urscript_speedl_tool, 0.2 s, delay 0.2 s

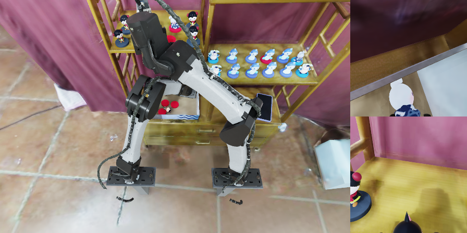R -95 357 549, -18 20 96, 98 -5 20, 41. L 78 814 655, 36 81 47, 91 -20 -36, 24. Camera 839, -2 85 52, 100 2 0

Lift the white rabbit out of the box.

speedl(in_tool([0.003, 0.005, -0.026, 0.00, 0.03, 0.03]), a=5) # right
rq_move(139) # right
speedl(in_tool([0.007, -0.002, -0.054, -0.01, 0.01, 0.00]), a=5) # left
rq_move(201) # left
